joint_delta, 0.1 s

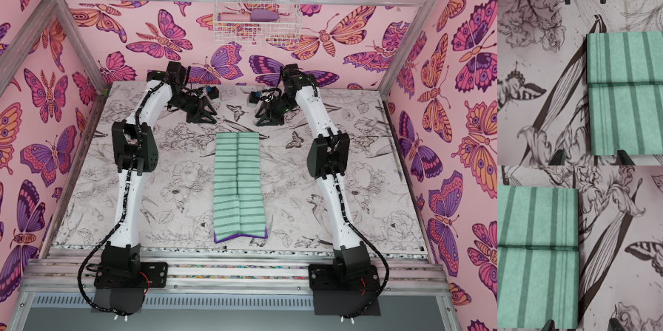R joints 14 160 161 -77 -41 -75, 520 -61 80, 2 69 -73, 100 4 7, 31. L joints -9 150 143 -70 47 74, 515 98 97, 3 -75 -66, -100 -3 -2, 32. Camera -183 -13 926, 52 -1 -86, 1 -100 2

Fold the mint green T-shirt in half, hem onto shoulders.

R495515500508455499501 L496514490517496488501
